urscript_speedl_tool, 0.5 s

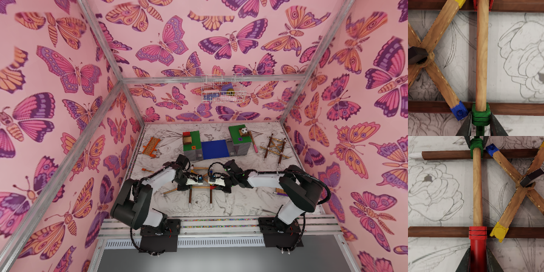R 59 859 318, -67 74 1, 2 1 100, 16. L -93 854 320, 34 94 -1, -2 0 -100, 19. Camera 886, -1 77 64, 100 1 0

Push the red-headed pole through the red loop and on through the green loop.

speedl(in_tool([0.002, 0.003, 0.002, 0.00, 0.00, -0.02]), a=5) # right
rq_move(155) # right
speedl(in_tool([0.001, 0.002, 0.001, 0.00, 0.00, 0.00]), a=5) # left
rq_move(161) # left
